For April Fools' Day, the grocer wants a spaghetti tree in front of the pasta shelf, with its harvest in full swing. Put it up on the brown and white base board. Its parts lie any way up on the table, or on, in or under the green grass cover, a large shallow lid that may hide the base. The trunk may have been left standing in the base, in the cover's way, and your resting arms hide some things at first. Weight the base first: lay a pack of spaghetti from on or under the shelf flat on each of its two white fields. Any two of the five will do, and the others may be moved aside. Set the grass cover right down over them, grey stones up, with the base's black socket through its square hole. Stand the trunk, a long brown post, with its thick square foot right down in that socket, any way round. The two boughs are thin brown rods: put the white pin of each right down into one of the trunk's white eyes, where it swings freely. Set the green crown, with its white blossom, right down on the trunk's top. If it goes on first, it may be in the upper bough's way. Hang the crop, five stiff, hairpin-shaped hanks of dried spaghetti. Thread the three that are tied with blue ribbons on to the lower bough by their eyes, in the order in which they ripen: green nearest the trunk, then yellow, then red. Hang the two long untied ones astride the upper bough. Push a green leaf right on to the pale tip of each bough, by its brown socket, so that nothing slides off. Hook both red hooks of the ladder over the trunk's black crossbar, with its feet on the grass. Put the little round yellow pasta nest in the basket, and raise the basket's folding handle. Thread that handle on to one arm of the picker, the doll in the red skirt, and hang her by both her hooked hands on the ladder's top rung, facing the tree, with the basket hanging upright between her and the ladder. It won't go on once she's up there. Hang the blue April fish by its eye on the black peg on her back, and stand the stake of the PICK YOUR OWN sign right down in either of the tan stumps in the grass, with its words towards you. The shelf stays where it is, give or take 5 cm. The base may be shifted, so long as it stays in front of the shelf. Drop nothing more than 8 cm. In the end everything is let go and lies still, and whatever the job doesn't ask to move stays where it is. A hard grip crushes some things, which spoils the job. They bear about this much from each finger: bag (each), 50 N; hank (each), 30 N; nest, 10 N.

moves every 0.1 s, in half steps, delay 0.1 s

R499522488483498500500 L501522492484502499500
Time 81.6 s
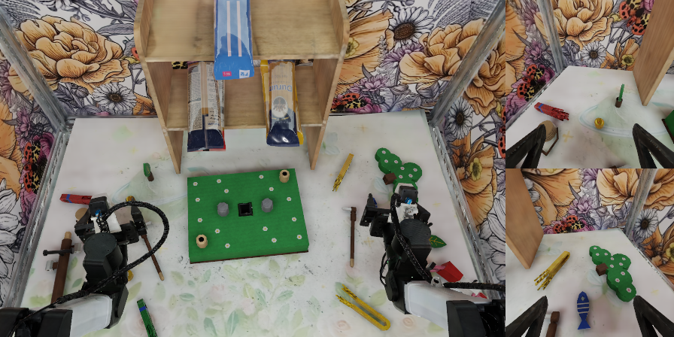C558 R586704358514526595599496487094 L420702350473521594596505526093

R496544475467496502500 L504544485470506497500
R497534470461496502500 L503538478464506495500
R496510471465494504500 L502516476466506495500
R498482474470494503500 L500488480471506494500
R500470473470494503500 L498476481471506494500
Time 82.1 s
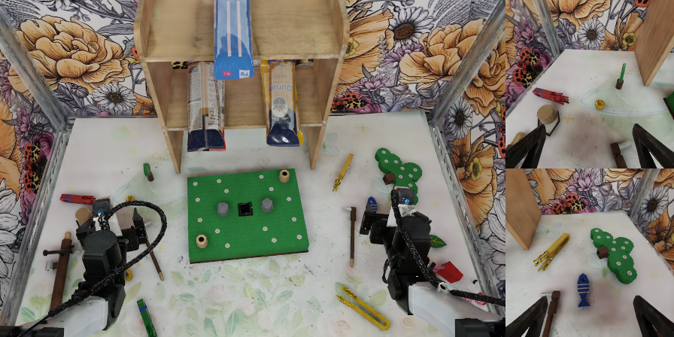C558 R586708353512542590599494489094 L420707346476537590597508523093

R500466470467494502500 L496472478470506493500
R499468466464494502500 L497474472467508492500
R500470460460494503500 L498474467462508493500
R499470456458494504500 L499474466462508493500
R500464450456494505500 L500470463461510494500
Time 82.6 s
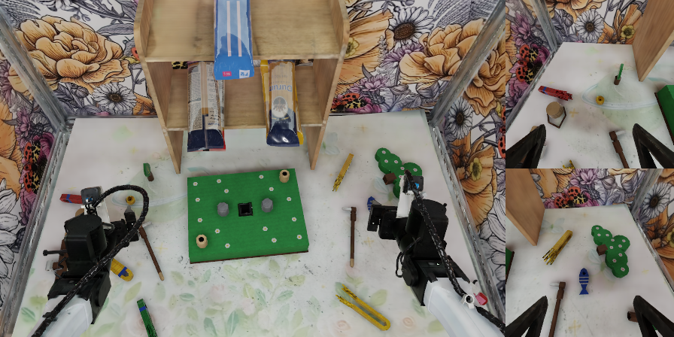C558 R586698350509555583600495493094 L419698344481551584598507518093

R499462448456494505500 L499468458460510493500
R498458444454492505500 L498464454458510494500
R498456441454492505500 L500458453457510492500
R499454438451492504500 L502456449457512492500
R496462435446492505500 L500458447454512492500
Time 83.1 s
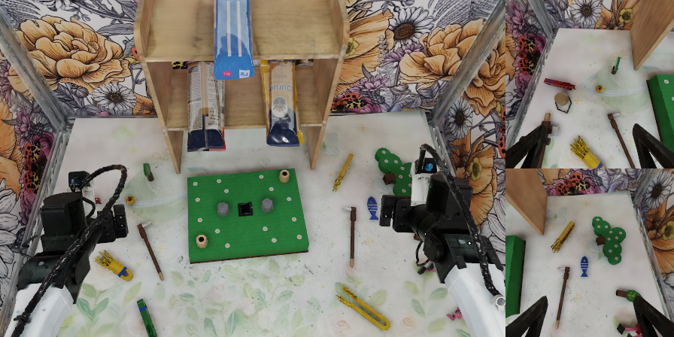C558 R586684345506571571600496496094 L418687340486567573599506513093

R495464434445492506500 L501466444450512490500
R496464431445492506500 L501468442447512490500
R497458432448494507500 L502464439447512490500
R498454437448494507500 L502460436447512490500
R499452448455494506500 L501456442450510490500
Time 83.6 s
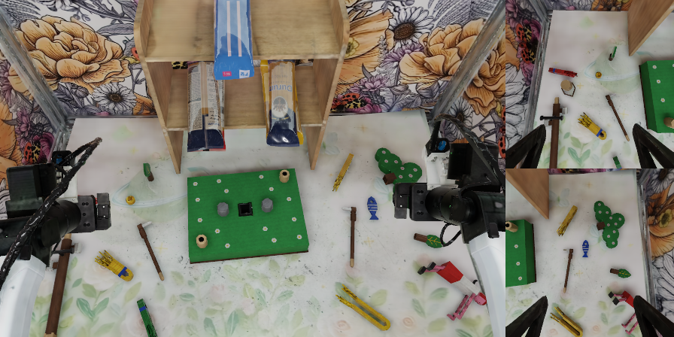C558 R587671340503585553600497500094 L416674336493582556600504507093

R500454460462494506500 L501456444453510490500
R498468461466494505500 L499458456458508491500
R497478462471496504500 L497460462464508492500
R500486473478498504500 L498470464470506493500
R502486486484500502500 L501478464474506495500
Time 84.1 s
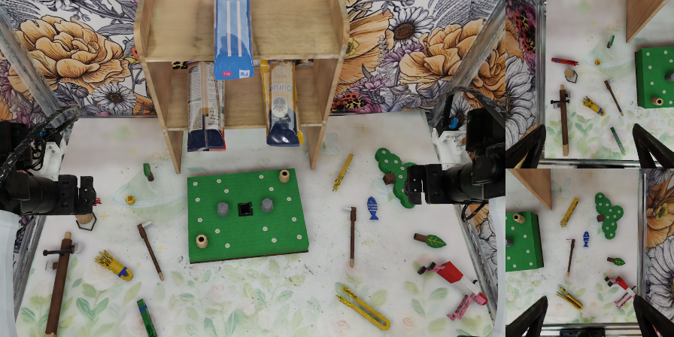C558 R588660339501591541600498502094 L414662334497591541600502503093

R502494489488500501500 L503490468479504496500
R500502487491500502500 L502492476485502496500
R498510481490500503500 L498496484490500497500
R500508483491500502500 L496494491493500498500
R501508484491500502500 L495494494
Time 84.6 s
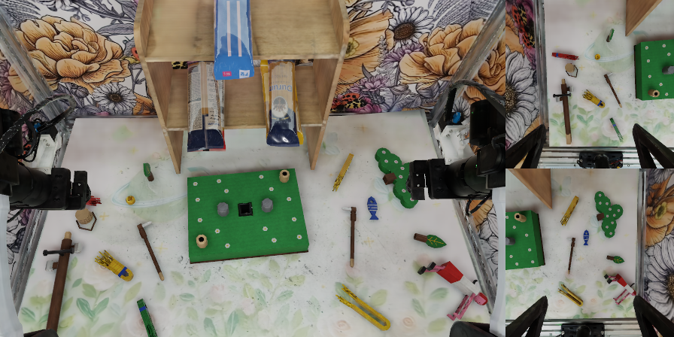C558 R588657339501592539600498502094 L413658333498594535600501502093

R499506486491500502500 L497496492
R499506488494500502500 L500502490
R500504493 L502504486493500498500
L502502486
L503502488
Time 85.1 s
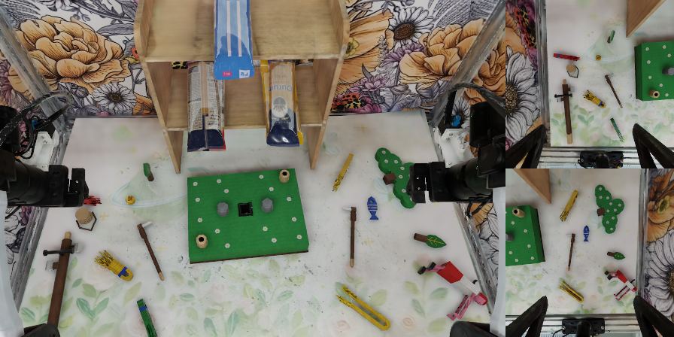C558 R588658337500593536600499502094 L413657334498594535600501502093

L502502489
L501502492
L501502494
L500502497
hold
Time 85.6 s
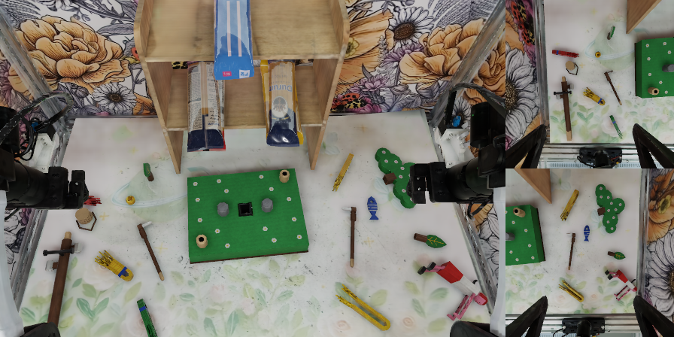C558 R588658337500593536600499502094 L413658332499595533600501502093

hold
hold
L505498516511496502460
L507496532520490503460
L510496547528486504476
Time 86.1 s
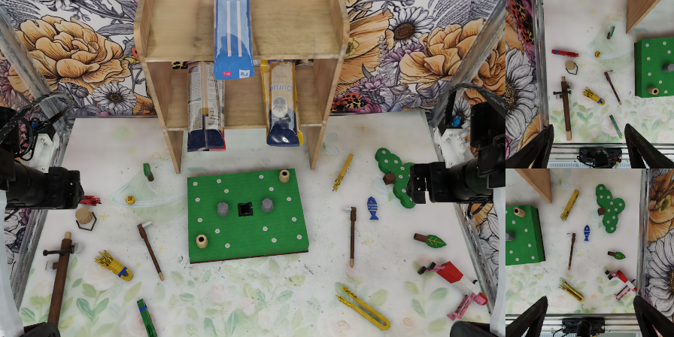C558 R588658337500593536600499502094 L413658333499594533600500502065

L512484553536482505500
L532492546539482506500
L549504538539482506500
L554512529535484504500
L556512531535484504500
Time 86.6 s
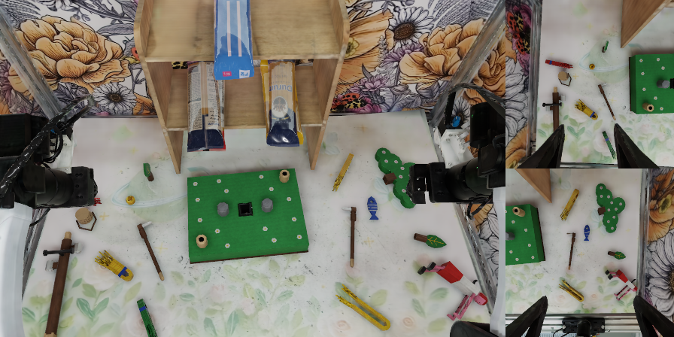C558 R588659337500593536600499502094 L421664338498590543600499507052

L554512535537482502500
L560518533537484502500
L542504529531484502500
L540502530533484500500
L546504531536484501500
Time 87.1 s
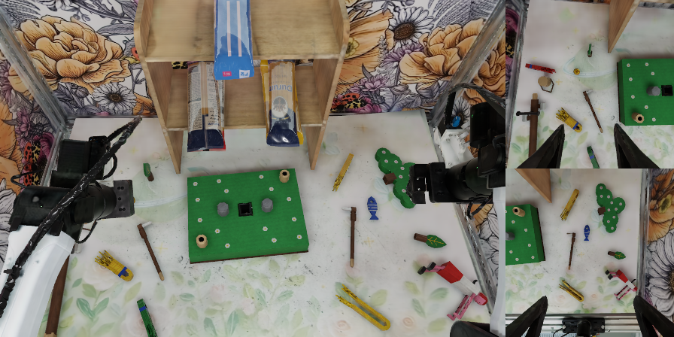C558 R588659337500593536600499502094 L435672340497585552600499508052

L558518524534486499500
L547506522532488499500
L543500528533486498500
L546502528536484498500
L559512526536484498500
